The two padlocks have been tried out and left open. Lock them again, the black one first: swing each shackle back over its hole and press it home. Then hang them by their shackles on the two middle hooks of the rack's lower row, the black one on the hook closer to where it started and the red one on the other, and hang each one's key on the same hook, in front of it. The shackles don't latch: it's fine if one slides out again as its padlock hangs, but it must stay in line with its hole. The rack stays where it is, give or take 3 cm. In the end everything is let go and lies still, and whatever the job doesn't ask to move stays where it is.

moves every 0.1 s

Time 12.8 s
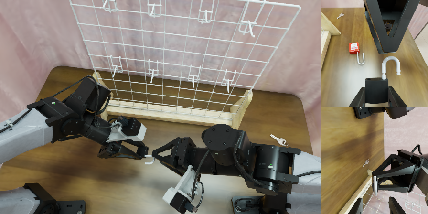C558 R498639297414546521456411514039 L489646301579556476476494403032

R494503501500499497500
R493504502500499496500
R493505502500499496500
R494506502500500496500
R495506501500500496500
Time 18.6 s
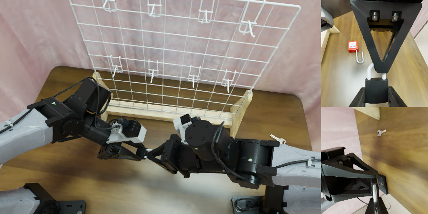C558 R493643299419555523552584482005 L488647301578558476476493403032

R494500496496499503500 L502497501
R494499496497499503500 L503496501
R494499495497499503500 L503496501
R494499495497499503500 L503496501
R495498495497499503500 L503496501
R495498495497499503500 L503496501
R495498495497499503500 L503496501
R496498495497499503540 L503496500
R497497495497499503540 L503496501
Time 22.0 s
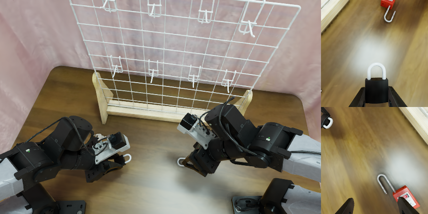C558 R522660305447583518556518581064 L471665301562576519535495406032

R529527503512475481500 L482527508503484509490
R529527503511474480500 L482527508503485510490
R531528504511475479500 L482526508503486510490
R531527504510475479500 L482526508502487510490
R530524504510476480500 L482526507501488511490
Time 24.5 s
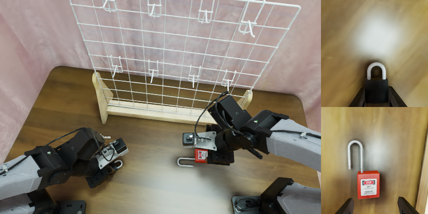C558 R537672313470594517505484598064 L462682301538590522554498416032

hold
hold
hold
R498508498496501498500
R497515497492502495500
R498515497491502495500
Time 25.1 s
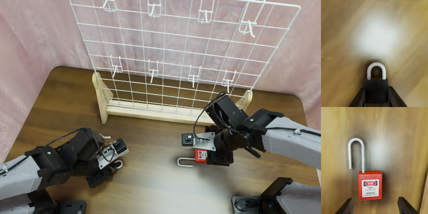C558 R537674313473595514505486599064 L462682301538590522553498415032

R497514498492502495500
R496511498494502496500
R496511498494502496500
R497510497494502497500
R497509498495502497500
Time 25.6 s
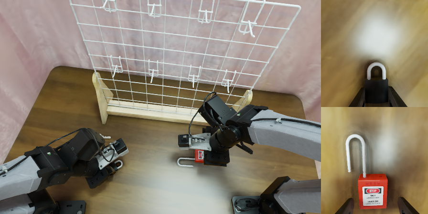C558 R537679312480598506506495600064 L462682301538590522553498415032

R497509498495502497500
R498510498495502497500
R498510497495501497500
R498507498497501498500
R497504499
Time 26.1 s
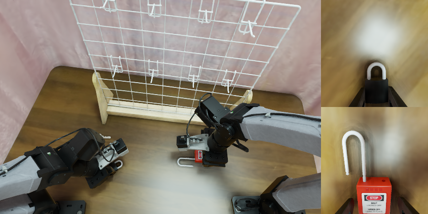C558 R538682312483599501506500600064 L462682301538590522553498416032

R496502499
R496501499
R496501499
R497501500
hold
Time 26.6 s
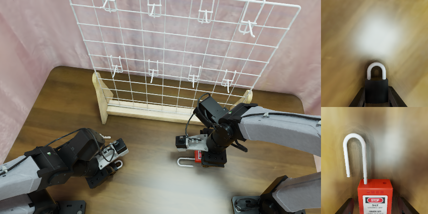C558 R537682312484599500507501600064 L462682301538590522553498416032

hold
hold
hold
R499500501500500500467 L500500500499500500514
R500500501500500500467 L500500500499500500511
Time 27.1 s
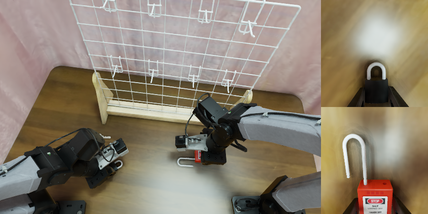C558 R537683312484599500507501600045 L462682301538590522553498415038

R500500500500500500483 L500500500499500500507
R500500500500500500491
R500500500500500500491
R500500500500500500491
L500497500
L500493500
R500496500 L500482500
R500492500 L501470501
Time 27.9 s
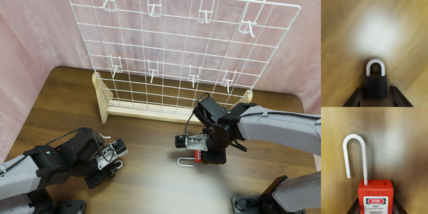C558 R537682312484599500507501600041 L462680300536591521554498416042

R500483500 L507463497497495493500
R501476498 L512462491494490488500
R499472492500499502490 L513466483489486485500
R496471486501498504490 L516468478486484483500
R494472482501497508490 L518466478485483481500
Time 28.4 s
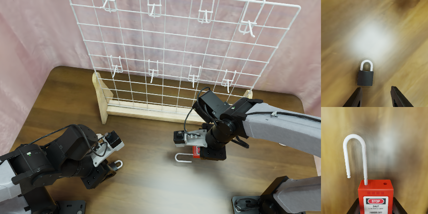C558 R535676313481598503506498600041 L464669297545587521562487422042

R492472480500496511490 L519465479484482480500
R489472481500496514490 L519463483484481479500
R486473479500495516490 L520461485484481479500
R483475478499494518490 L521459488484481478500
R481477478499493519490 L522456490485481478500
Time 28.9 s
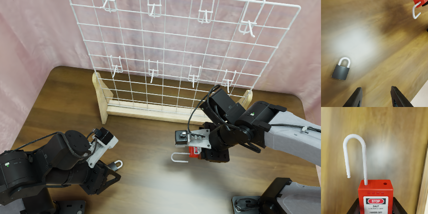C558 R529664309464593509502491600041 L471658290560578518571458443042

R480480478498492519490 L523455494485481478500
R478482478498492519490 L523453497485481478500
R474481482499491520490 L524451503486480477500
R471479486500491521490 L525448506487480476500
R468479489500491521490 L527444509488480475500
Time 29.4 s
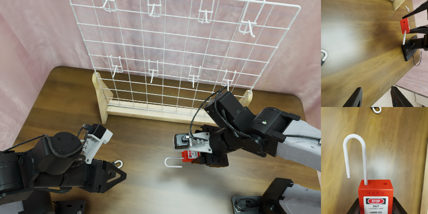C558 R522657304448585505495491599041 L477646287571568516569435470042

R469480491500491520490 L527444513490481475500
R474484492500493517490 L523451513494484479500
R476485493500493516490 L521458514494485480500
R477486494500493515490 L520462514495487482500
R478487494500493514490 L519463514496487482500
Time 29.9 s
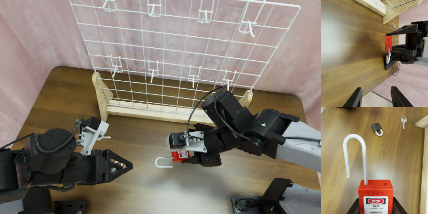C558 R515653303436577503490488599041 L482637289578559521561422491042

R481489494499494513490 L517464513497489484500
R483491494499494511490 L516468511500493487500
R484492495499494510490 L516473511501495490500
R484493495499494510490 L515477510502497493500
R484492495499494510490 L515479509503498494500
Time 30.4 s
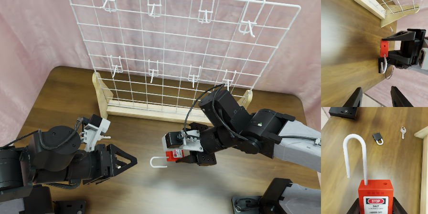C558 R511651303432573500487488598041 L484636290578558523560420500042

R484490495500494511490 L515479509503498494500
R486491495500495510490 L513478508504498493500
R489492495500496508490 L512477508504498492500
R492494495499496507490 L510475507505499492500
R493496495499497506490 L510475507505499491500
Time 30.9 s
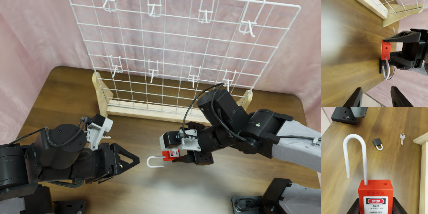C558 R509650303429570499486487598041 L485636291577560522561421501042

R493496495499497506490 L510476507505499492500
R494496496499497506490 L510477507505499492500
R495497496499497505490 L509479506505499493500
R497498497499498503490 L506485505504499495500
R498498498 L503493503503499497500
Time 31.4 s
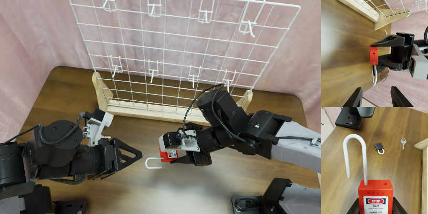C558 R507649302426567497484487598041 L488631292581554525556417499042

L501498501
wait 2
L499502499
L499502499
L499502499
L499502499
L499503499
L499503499
L499503500
L499503500
L499503500
L499503500
L499503500
L499503500
L499503500
L499503500
L505507499497500504500
L509510498496501506500
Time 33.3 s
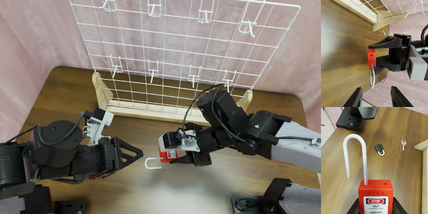C558 R507649301425566496484487598041 L488631293580554526556417498042

L512511498495501507500
L510504498496500504500
L509496500498499501500
L509492501498499500500
L511491503498499500500
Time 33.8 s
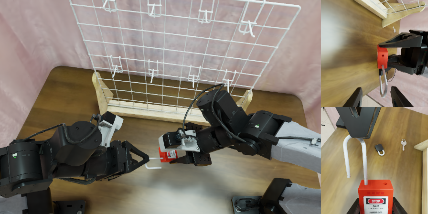C558 R507649301425566496484487598041 L491637292576562522563423500042

L511492503498499500500
L510494503498499501500
L510493502
L509489502
L507488501
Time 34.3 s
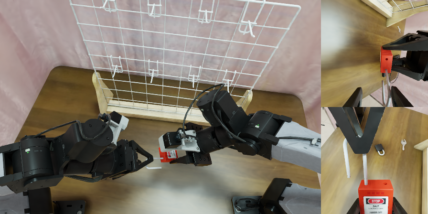C558 R507649301425566496484487598041 L493640293572566520567426502042

L507487501499499497500
L507487501499499497500
L506487501499499497500
L506488501499499497500
L504490500
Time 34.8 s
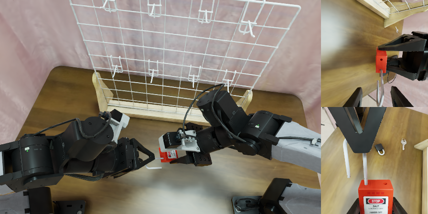C558 R507649301426567496484487598041 L494637293573565521566425502042

L503495500
L501498499
hold
hold
hold
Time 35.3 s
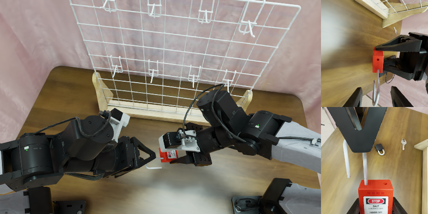C558 R507649301426567496484487598041 L495636294574564521565424503042

L500500499500500500464
L500500499500500500464
L500500500500500500484
L499502500
L499502500
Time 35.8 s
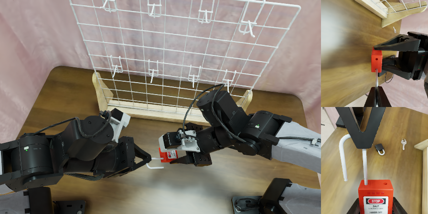C558 R507649301426567496484487598041 L495636293574564521565424503005

L499502500
L499502500
L499502500
L499502500517514505500
L499502500534529510500
L499502500549541514500
L499502500557548516500
L499502500561551517500
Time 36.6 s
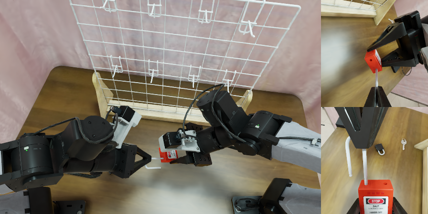C558 R507649301426567496484488598041 L495636293574563521564441451005

L499502500563553518500
L498502500564554518500
L498502500564554518500
L498502500564554518500
L498502500564554518500
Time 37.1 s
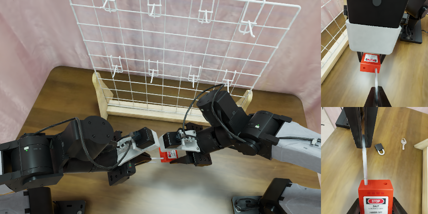C558 R507649301426567497484488598041 L494637294575563520519509402005

L499502500564554518500
L499502500564554518500
L499502500564554518500
L499502501564554518500
L499502501564554518500
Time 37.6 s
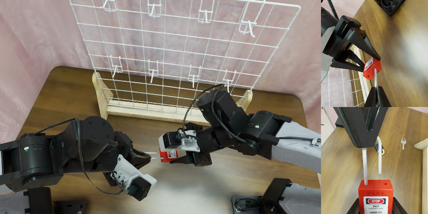C558 R507649301426567497484488598041 L494636294574564520456569442005

L499502501564554518500
L499502501547539514500
L499502501530525509500
L501503502516513505500
L503505502509507503500
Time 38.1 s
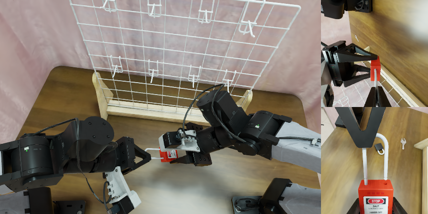C558 R507649302426567497485488598041 L494636295574564520435576497005

L505507503506504502500
L507508503504503502500
L507508503504502502500
L507508503503502501500
L507508503503502501500
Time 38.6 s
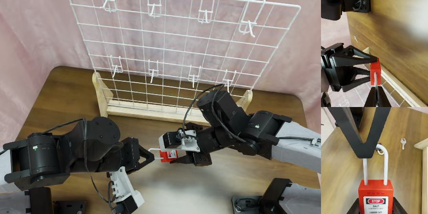C558 R507649302426567497484487598041 L496638295573565520434575499005

L505507502503502500500
L504506502503502500500
L503505502503502500500
L503505502503502500500
L503505502503502500500
L503505502503502500500
L503505502503502500500
R499498500 L502504502503501500500
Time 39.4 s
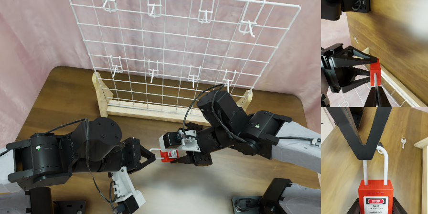C558 R507649302426568497484487598041 L497639295573565520434575499005

R499498499 L502503502503501500500
R498498499 L502503502503501500500
R498498499 L501502501
R498498499 L501501501
R498497499 L501502501
R498497499 L500501500502501500540
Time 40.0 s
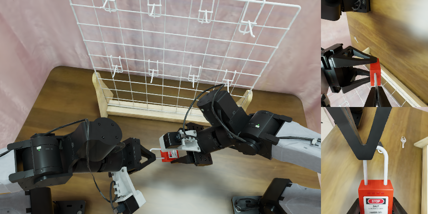C558 R507649302426568497484487598041 L497639296574565520434575501014

R498498499 L499500500502501500540
R498498500 L494497498500501501530
R499499502 L489494496499500501510
R500497508504505501490 L481487494498500501505
R500494514507509502490 L473481492
